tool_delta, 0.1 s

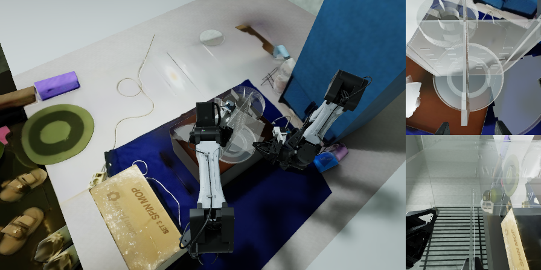R 210 798 437, -91 4 42, 6 100 2, 4. L 81 725 460, 41 72 55, 81 -1 -59, 41. Camera 1023, 0 86 52, 100 0 0

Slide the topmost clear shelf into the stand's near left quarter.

R497498500500499502496 L504494515502501499499
